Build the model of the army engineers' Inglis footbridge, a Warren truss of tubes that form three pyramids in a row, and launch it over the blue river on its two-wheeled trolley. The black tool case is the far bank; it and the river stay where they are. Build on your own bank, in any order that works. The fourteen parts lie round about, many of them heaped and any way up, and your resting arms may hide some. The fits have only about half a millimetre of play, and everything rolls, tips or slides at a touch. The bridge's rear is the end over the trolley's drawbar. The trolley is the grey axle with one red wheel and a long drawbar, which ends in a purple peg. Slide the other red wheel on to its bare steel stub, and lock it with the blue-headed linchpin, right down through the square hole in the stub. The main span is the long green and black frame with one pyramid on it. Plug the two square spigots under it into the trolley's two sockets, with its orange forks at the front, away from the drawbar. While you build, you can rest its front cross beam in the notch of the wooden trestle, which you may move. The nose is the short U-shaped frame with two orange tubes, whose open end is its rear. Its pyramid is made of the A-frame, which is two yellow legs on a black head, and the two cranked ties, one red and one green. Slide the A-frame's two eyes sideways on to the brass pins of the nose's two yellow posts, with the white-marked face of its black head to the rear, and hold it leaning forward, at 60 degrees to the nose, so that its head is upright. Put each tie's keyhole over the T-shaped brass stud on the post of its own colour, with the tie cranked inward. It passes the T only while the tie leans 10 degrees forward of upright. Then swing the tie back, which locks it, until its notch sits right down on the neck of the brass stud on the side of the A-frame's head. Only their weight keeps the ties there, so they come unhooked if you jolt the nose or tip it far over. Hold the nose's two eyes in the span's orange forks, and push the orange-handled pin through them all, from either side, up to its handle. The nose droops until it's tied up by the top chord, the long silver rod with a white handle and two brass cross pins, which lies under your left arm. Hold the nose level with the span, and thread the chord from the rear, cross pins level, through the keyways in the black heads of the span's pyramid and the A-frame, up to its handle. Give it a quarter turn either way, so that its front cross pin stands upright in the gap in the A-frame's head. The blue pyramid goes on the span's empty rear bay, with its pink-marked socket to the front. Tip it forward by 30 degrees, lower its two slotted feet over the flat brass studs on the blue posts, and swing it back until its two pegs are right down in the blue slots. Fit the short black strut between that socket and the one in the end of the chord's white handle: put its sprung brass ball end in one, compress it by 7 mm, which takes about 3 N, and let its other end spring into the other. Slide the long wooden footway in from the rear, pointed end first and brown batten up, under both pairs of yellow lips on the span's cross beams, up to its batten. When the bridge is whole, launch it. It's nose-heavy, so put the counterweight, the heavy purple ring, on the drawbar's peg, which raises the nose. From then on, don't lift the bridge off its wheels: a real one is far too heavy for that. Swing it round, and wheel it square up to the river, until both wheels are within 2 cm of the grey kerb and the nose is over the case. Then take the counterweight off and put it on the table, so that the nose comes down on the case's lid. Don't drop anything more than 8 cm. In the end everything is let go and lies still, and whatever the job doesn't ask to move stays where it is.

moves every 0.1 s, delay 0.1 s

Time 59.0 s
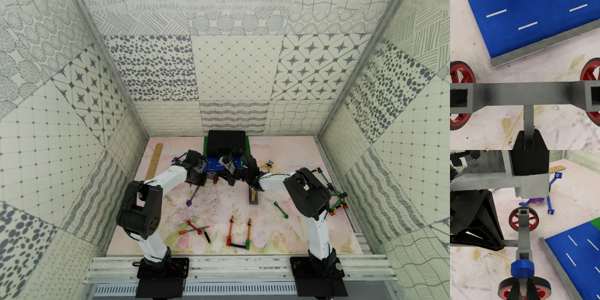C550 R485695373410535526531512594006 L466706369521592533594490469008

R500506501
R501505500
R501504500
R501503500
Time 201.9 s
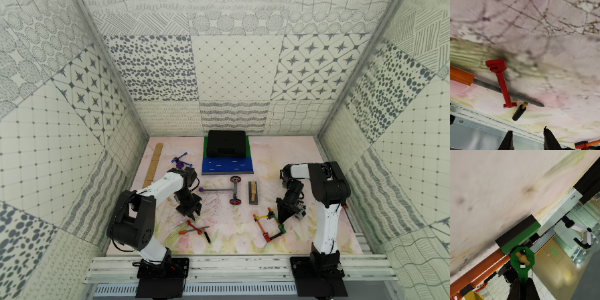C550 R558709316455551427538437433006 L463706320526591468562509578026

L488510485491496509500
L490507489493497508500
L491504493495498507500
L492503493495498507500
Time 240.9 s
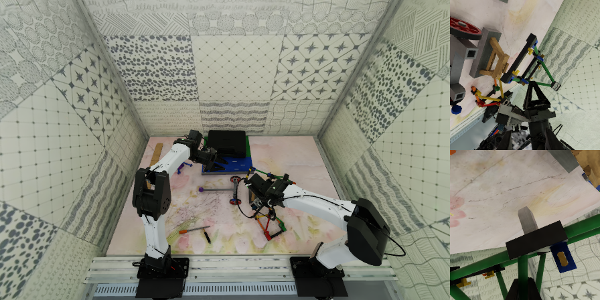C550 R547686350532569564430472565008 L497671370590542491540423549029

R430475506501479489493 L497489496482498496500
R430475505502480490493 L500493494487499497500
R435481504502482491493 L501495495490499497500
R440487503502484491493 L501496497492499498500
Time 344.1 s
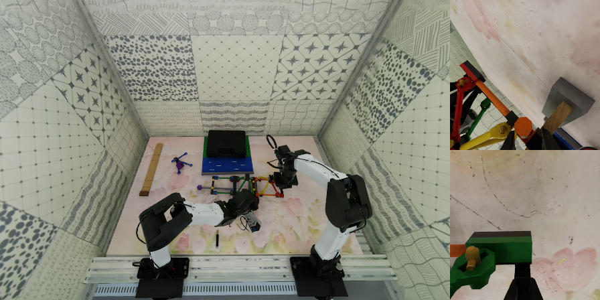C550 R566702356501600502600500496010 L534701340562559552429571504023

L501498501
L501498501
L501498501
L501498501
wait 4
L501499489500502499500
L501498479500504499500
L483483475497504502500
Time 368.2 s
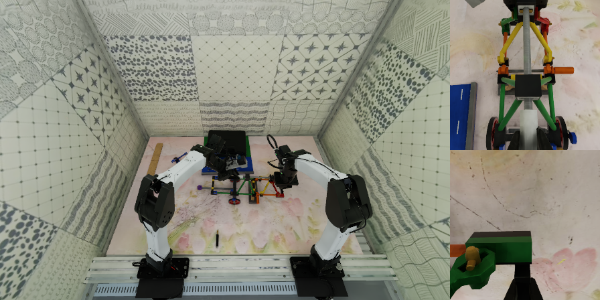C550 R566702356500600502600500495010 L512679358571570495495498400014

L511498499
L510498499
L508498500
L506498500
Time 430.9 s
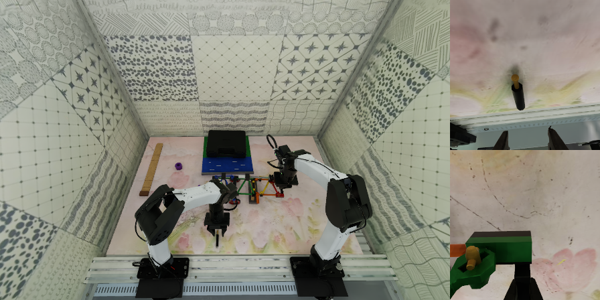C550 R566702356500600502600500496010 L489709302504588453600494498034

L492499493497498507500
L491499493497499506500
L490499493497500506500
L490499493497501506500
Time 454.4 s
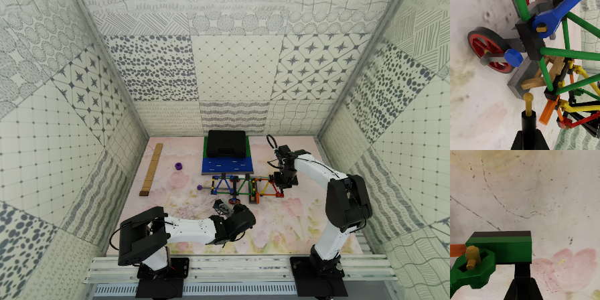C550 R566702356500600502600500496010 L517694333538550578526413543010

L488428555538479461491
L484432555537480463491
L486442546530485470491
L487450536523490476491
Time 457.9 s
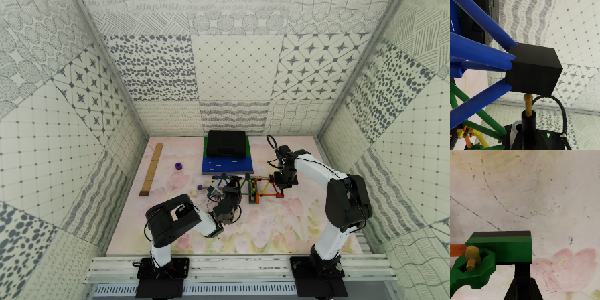C550 R566702356500600502600500496010 L510677356527498596482402503010

L500497499
L500497499
L500497500
L500497500
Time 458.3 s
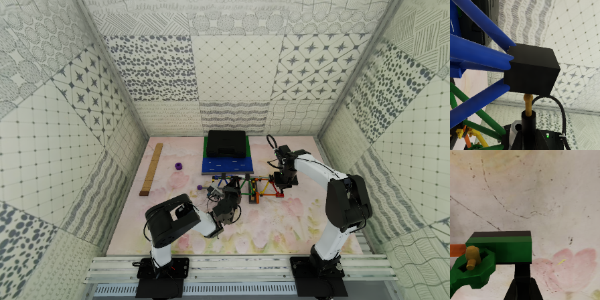C550 R566702356500600502600500496010 L510676356527498596481402503010

hold
hold
hold
hold
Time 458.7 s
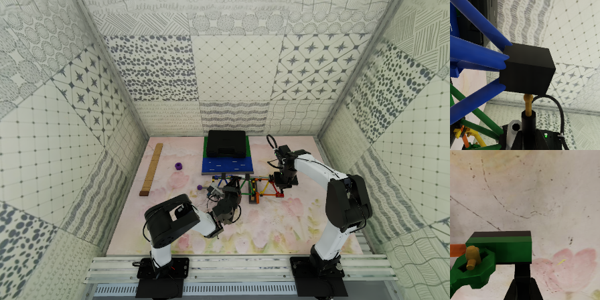C550 R566702356500600502600500496010 L510676356527497596481402503010

hold
L498500501
L495500502
L495500501
L495500502
L498500501
L498501501
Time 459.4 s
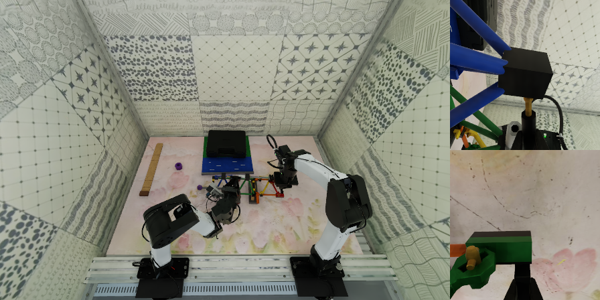C550 R566702356500600502600500496010 L509675356527497596480402503010

L498501501
L498501501
L498501501
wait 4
L499501501
L497501501
L496502501499499501491
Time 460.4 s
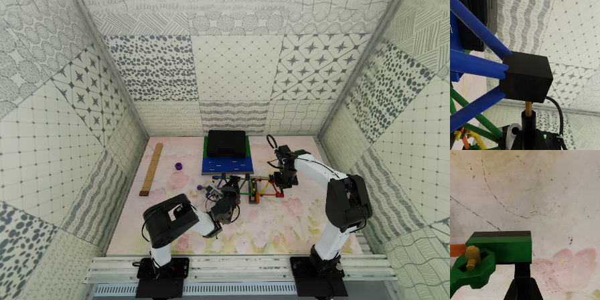C550 R566702356500600502600500496010 L508676357527497596480402503010

L496502501
L496501501
L495503502
L494505502
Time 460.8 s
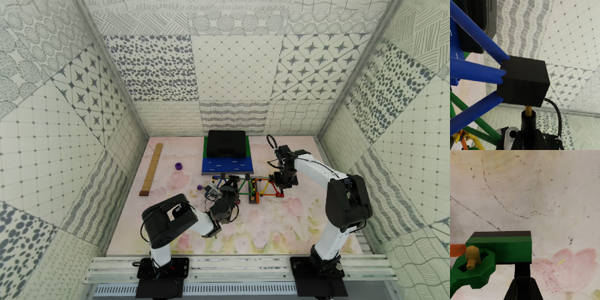C550 R566702356500600502600500496010 L507675357527497596480402503010

L493505503
L491504503
L491503503
L492502502
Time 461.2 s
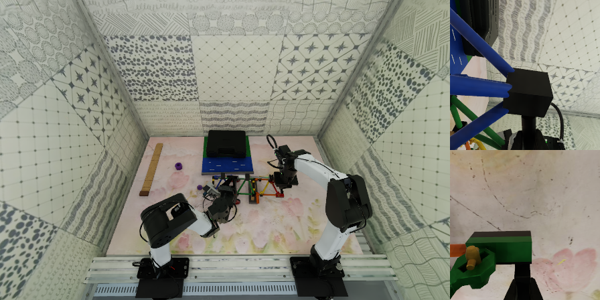C550 R566702356500600502600500496010 L505676357527498596481402503010

L491503503
L492503503
L493503503
L494502503500497501491
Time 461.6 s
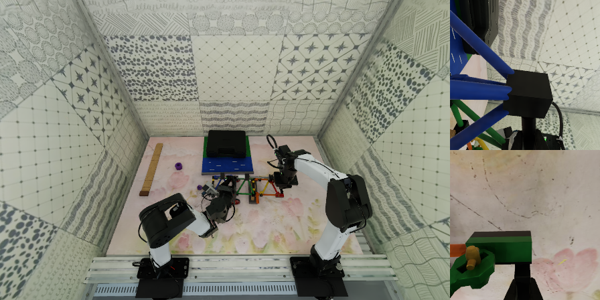C550 R566702356500600502600500496010 L505676357530498595481402503010

L494503503500496501491
L493503504500496501491
L493503504499496501491
L494503503499496501491
L495502503500497501491
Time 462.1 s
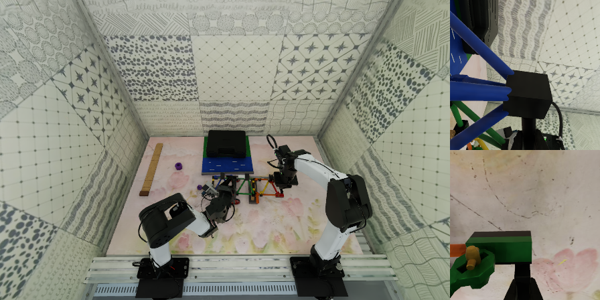C550 R566702356500600502600500496010 L504676358529497596481402503010

L495502502500497501491
L496502502
L497502502
L498502501
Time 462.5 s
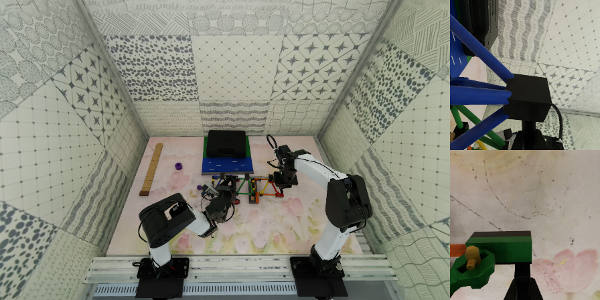C550 R566702357500600503600500496010 L504677358528498596481402503010

L498502501
hold
hold
hold
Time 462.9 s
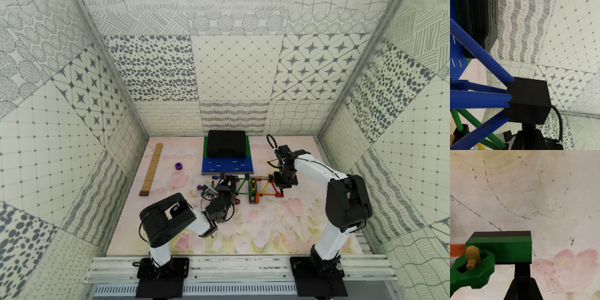C550 R566702357500600503600500496010 L503677358527497596481402503010

hold
L504504500499497503491
L507506500498495506491
L510507500498494507491
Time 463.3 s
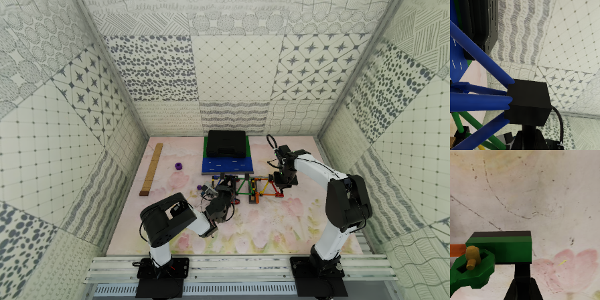C550 R566702357500600503600500496010 L503677359524497597482402502010

L510507499498496506491
L507508500498494507491
L506508500498493509491
L507508500498492510491
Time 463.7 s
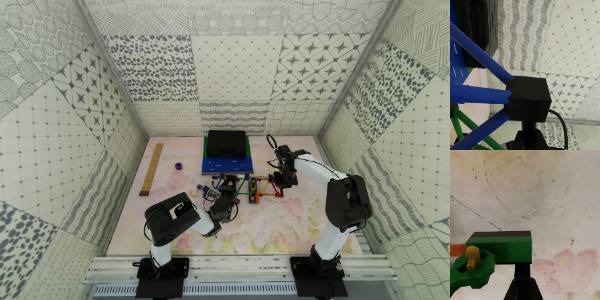C550 R566702357500600503600500496010 L504677359517498599486401500010

L506509500498491512491
L503506501498492510491
L500504501498492509491
L499503501499494507491
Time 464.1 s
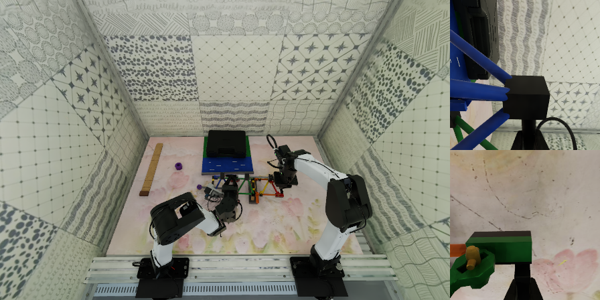C550 R566702357500600503600500495010 L503678360507499600493400499010

L502502500499497505491
L504501499499499504491
L504501498
L505501498
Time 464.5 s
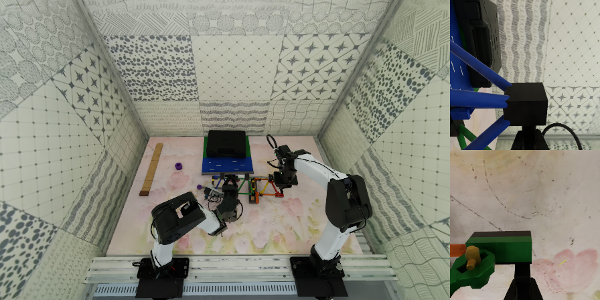C550 R566702357500600503600500495010 L503678360503499600497400499010

L505501498
L505501499
L503501499
L502501499
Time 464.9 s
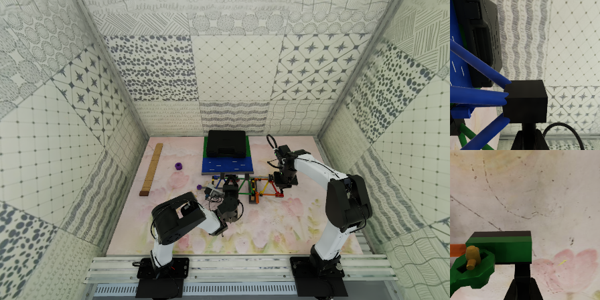C550 R566702357500600503600500495010 L503678360503500600498400500010

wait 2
L503500499
L504500499
L505500499
L505500499
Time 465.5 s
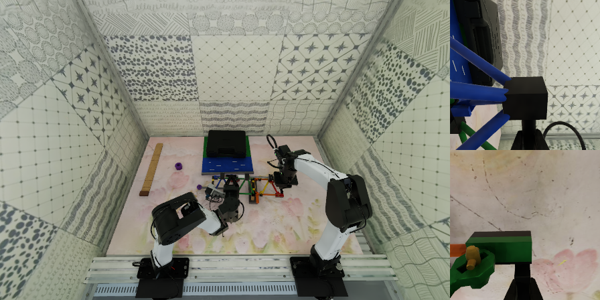C550 R566702357500600503600500495010 L504678360503500600499400500010

L505500500
L506500500
L506500500
L507500500
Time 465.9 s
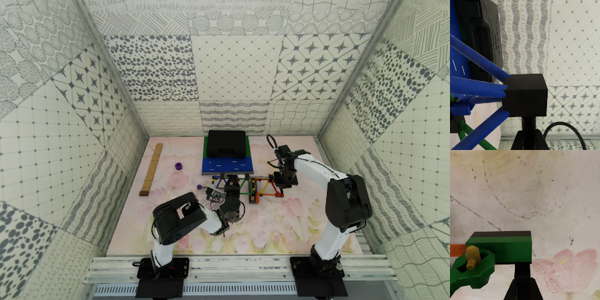C550 R566702356500600503600500495010 L505678360502500600499400500010

L506500500
L505500500
L505500500
L505500499
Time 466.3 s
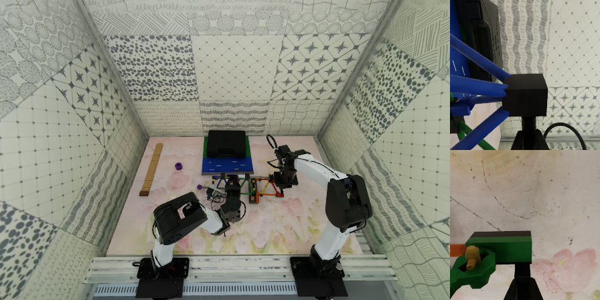C550 R566702356501600503600500495010 L505678360501500600498400500010

L505500499
L505500500
L504500500
L504500500
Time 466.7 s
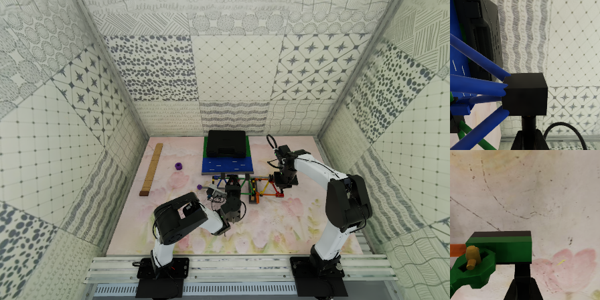C550 R566702356501600503600499495010 L505678360501500600499400500010

L503500500
L503500500
L502500500
L502500500
L502500500
L502500500
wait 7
L501500499
L500500498
L500499498500501499518
L500500498500501500518
L499500498500500500515
L496500498
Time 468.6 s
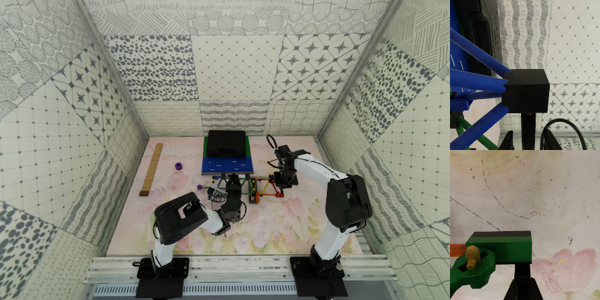C550 R566702356501600502600499495010 L507678360505500600498400500027

L495500498
L495500498
L494500499
L495500499
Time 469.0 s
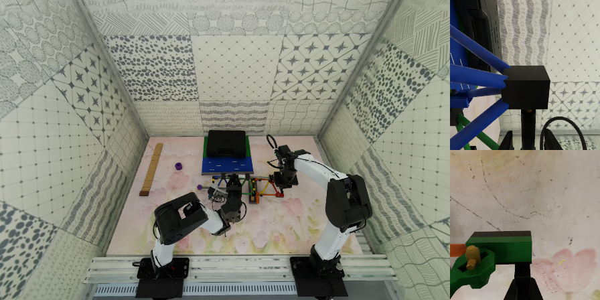C550 R566702356501600502600499495010 L507678360505500600498400500027

L495500499
L496500500
L498499500
hold
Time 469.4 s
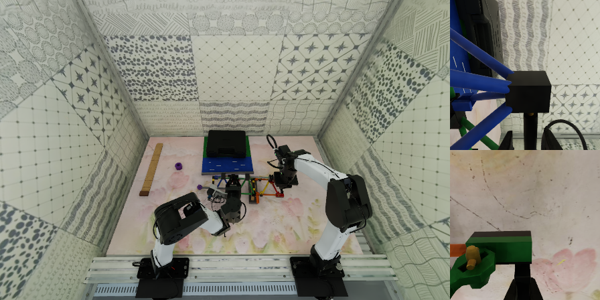C550 R566702356501600502600499495010 L506679360503500600498400500027

hold
hold
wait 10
R499500500500500501518
R500500500500500501518
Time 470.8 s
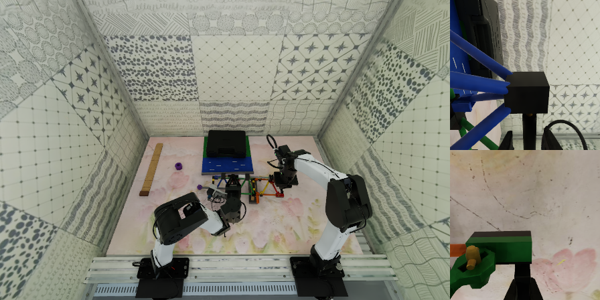C550 R566702356501600502600499495012 L506678360503500600498400500027

R500500500500500501515
hold
hold
hold
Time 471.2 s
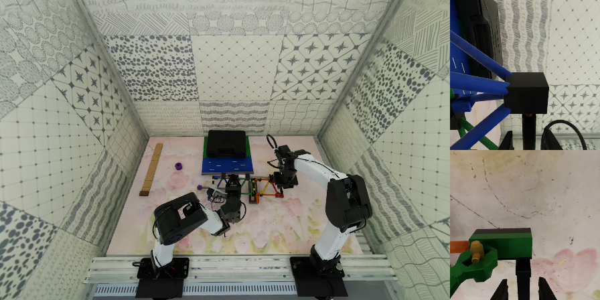C550 R566702356500600502600500496026 L506678360503500600498400500027

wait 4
R500489498 L499496493501500499500
R500478497 L498493485
R500458499502496497500 L483492477497500499500
R500441502504493495500 L468494472492499501500
R501423502506489492500 L441496484483497503500
R503415496506486488500 L425500497476495505500
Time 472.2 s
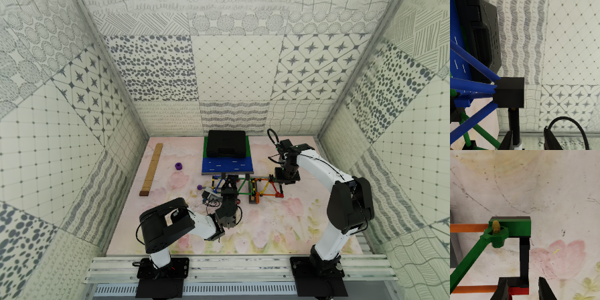C550 R565688359501600507600499500026 L497671352503503600495400503027

R503410490511483485500 L414513505468495508506
R505409487516481484500 L413530505461497512506
R486430479516474483500 L416546500452501516506
R467451477514467481500 L416545497448502514500
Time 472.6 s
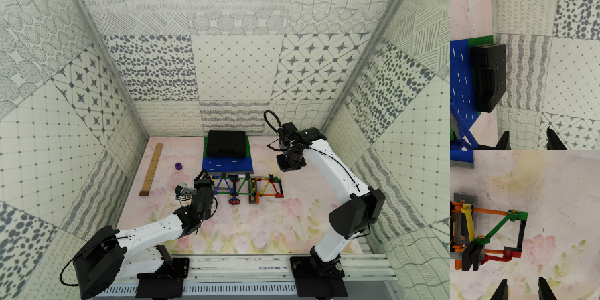C550 R562659358508596525597487518026 L467666356492525596495403525033

R448478477509462478500 L417538493446503511505
R441493482506461476500 L423537489445505508500
R438497486508462475500 L428538486445507506505
R435500489511463475500 L431535486446507504500
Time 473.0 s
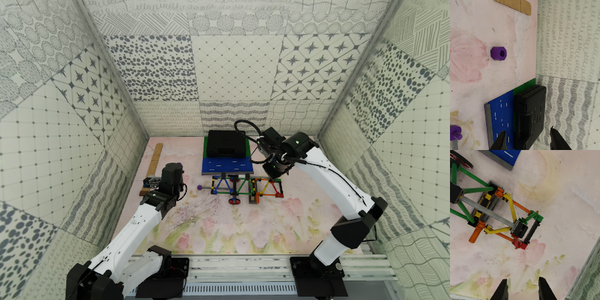C550 R541653348511592537576468557026 L434669359479562575497423563039

R429500488516464477500 L432537486448507502505
R424497488520464480500 L433536487451507501500
R419494489524467484505 L439551486454506500500
R414493491526469487505 L445563486457505500500
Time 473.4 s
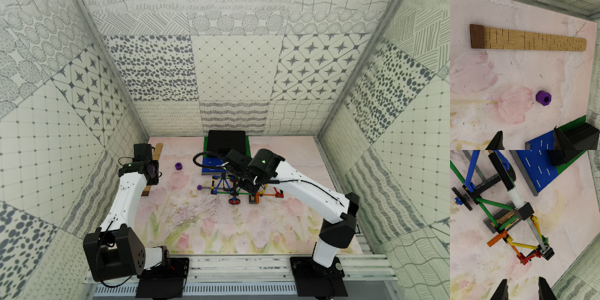C550 R517654340510584554537447576028 L407677360476589540496458591043

R422511494526475489500 L455573486462503500500
R432529498526480490500 L459575489466502501500
R457556504525488490500 L469557491476501502505
R473574510525492492500 L476540494484501503505
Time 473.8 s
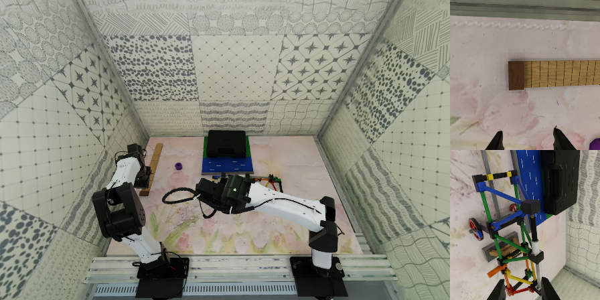C550 R497663334503571571509429570030 L395701358478597507498493600045

R482581513523496495500 L484522496492500503500
R481574514523497500500 L488515499496500503500
R477548518520499505500 L491512498496499503500
R480532520516502506500 L493512496495499502500
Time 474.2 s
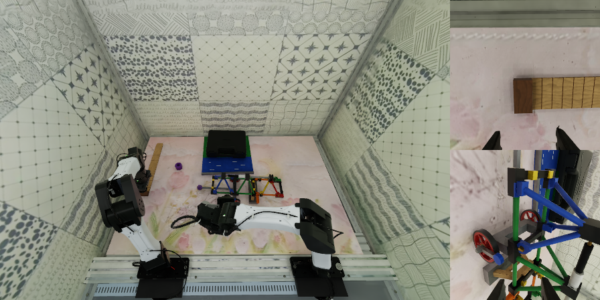C550 R498692336507559580495420559030 L392705359476597505499495600047

R484514520512504507500 L495511493494499501500
R490506520510505506500 L496511492494499501500
R495503515507504503500 L496510492494499501500
R498503511506503501500 L496510492494499501500
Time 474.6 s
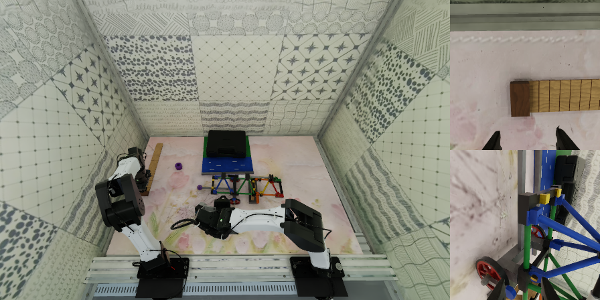C550 R494696340504554584500416554031 L391705359475597504499495600047

R498502507505502501500 L497509493495499500500
R498502505505502500500 L498505495497499500500
R499503505504502500500 L499501497
R500504504504502499500 L500500498
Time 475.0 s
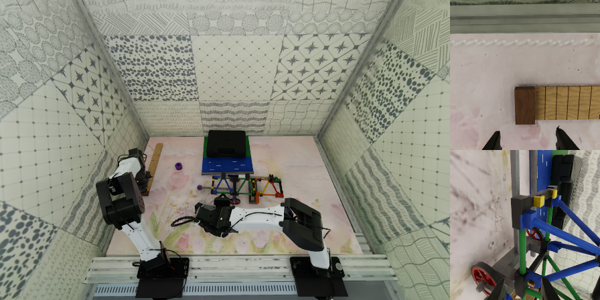C550 R494695341505553585501415553031 L390708358475597501499499600047

R500504503503502500500
R500502502
hold
hold
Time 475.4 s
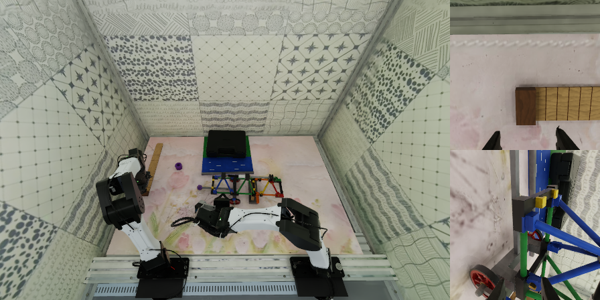C550 R494696342506551586501414551031 L390708358475597501499499600047

hold
hold
hold
R499505507 L499509500
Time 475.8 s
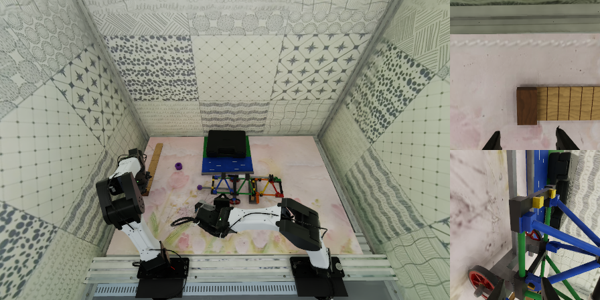C550 R494696342506550586501414550031 L390708357475597500499499600047

R500508512500499501500 L498516500
R499509513 L498518500
R500509512 L498520501
R497508509 L498517503
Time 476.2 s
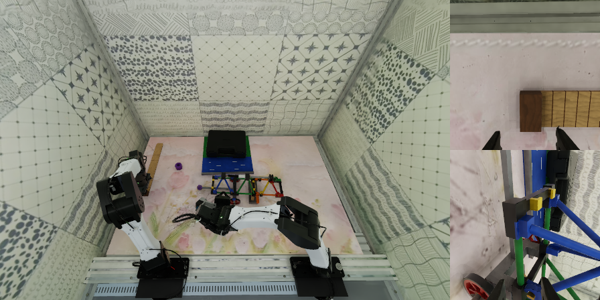C550 R495697346507549587504413549031 L390712356475597499498501600047

R497509508498497500500 L498515504
R497509505498497499500 L498512504
R497510504497497499500 L498511504
R498510505497497499500 L498511503
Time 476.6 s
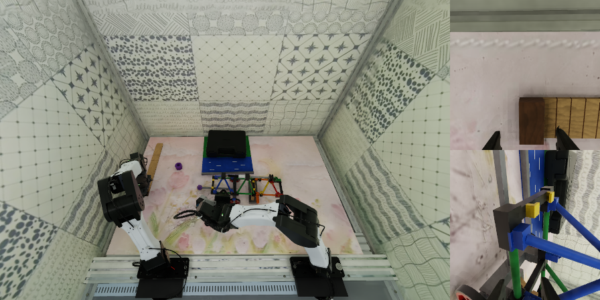C550 R494698348506548587504412548031 L389715357475597499498500600047

R498510505497497499500 L498512502
R498510505497497499500 L498513502
R498509503497497499500 L499511502
R498508501497497499500 L499508502
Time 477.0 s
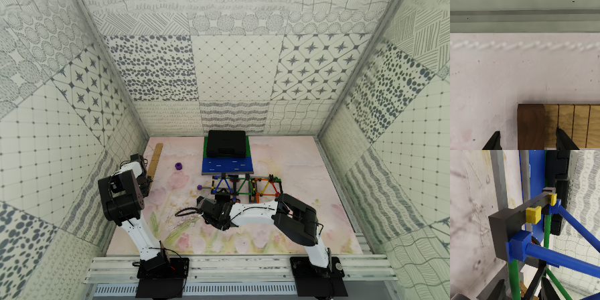C550 R494700351506548587504413548031 L389717357475597499498500600047

R498507499497497499500 L500505502
R497506498497497499500 L500504502
R498507498497497499500 L501504502
R498507498497497499500 L501504502
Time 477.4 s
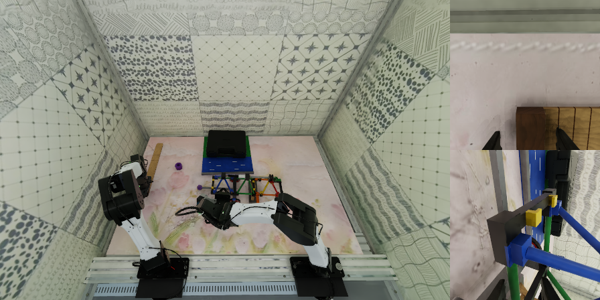C550 R494700351505549587504413549031 L389718357475597500498500600047

R499506498498498499500 L501504501
R499503499 L501503501
L501503500
L501502500
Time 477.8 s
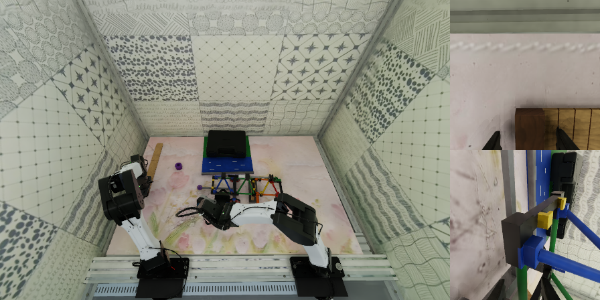C550 R494701350504550586502414550031 L389718357475597500498499600047

L501502500
L503503500
L505504501499501500500
L505504501
L504504500
L503504500
L503504500
L503504500
L503504500
L503504500
L503504500
R500500500500500500470 L503504500499501500460
R500500500500500500470 L503504500499501500460
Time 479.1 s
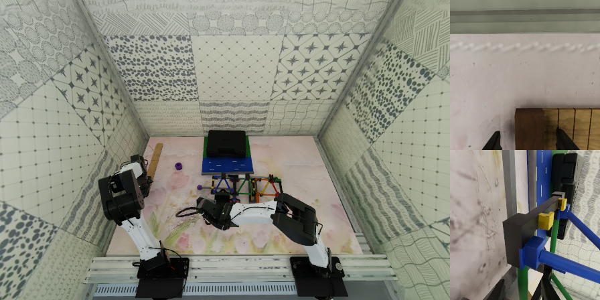C550 R494701350504551586502414551013 L388718358474597502498498600029

R500500500500500500488 L504504496498501499472
R500500500500500500494 L506502496498501499478
R500500500500500500493 L506502496498501499478
R500500500500500500493 L505502495498500499478
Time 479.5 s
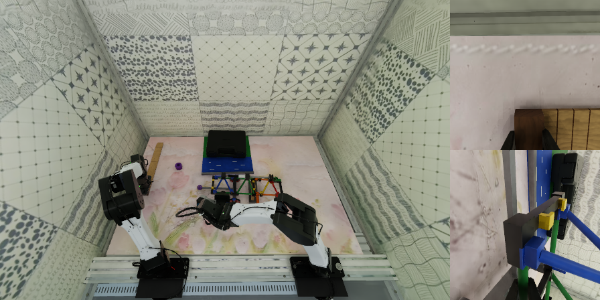C550 R494701350504551586502414551008 L388718358474597502499498600023

L505502495
L504502495
L504502495
L505502495
L505502496
L505502495
L504502496
L504502496
L504491497
L503481499500500500490
L503470498
L502460498
L502451497501502499490
L502446498502505499490
L504451497503512499490
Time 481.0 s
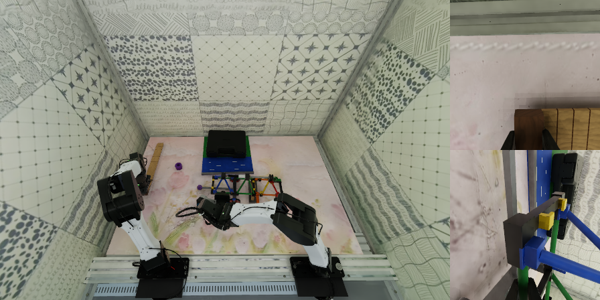C550 R494701350504551586502414551008 L389712356475597499501501600023

L505459493502519499490
L504465493502523500490
L503469494502526500490
L503472495503527501490
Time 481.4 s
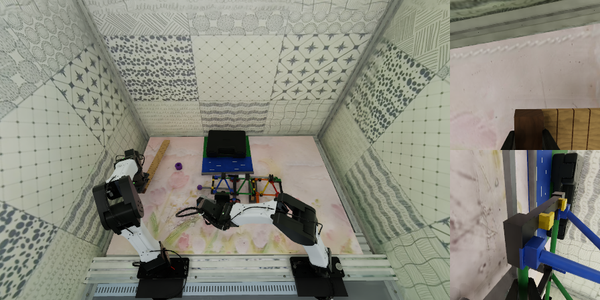C550 R494701350504551586502414551008 L390704354476597504520501598023

L503473495504528501490
L504474494504529501490
L504475495504529501490
L501476498505529501490
